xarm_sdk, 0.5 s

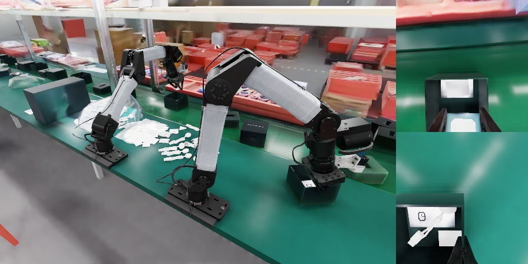R 180 -546 78, 18 -23 -96, -79 -61 0, 2. L 571 287 111, 40 -2 -92, -8 -100 -1, 41. Camera -393 -500 545, 71 48 -52, 55 -83 -1
right.set_servo_cartesian([180.4, -545.7, 77.8, -179.9, -16.8, -52.2])
right.set_gripper_position(22)
left.set_servo_cartesian([571.1, 287.0, 110.7, -179.2, -23.7, -4.8])
left.set_gripper_position(366)

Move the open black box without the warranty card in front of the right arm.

right.set_servo_cartesian([178.6, -541.0, 59.5, -178.9, -15.0, -51.9])
right.set_gripper_position(4)
left.set_servo_cartesian([574.6, 296.6, 102.6, -180.6, -23.1, -3.5])
left.set_gripper_position(324)
